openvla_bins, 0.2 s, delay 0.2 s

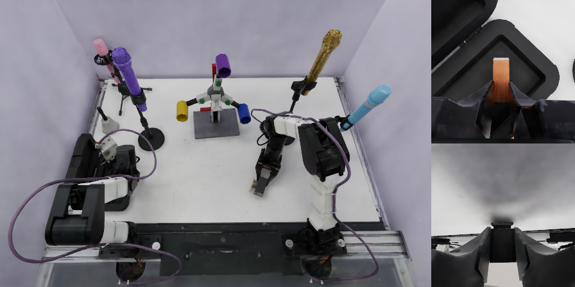R 179 139 995, -15 81 57, 93 32 -20, 32. L -374 85 1008, -61 -25 75, 70 -62 36, 21. Camera 948, -1 -51 -86

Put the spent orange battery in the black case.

128 128 128 128 128 128 2 128 128 128 128 128 128 0
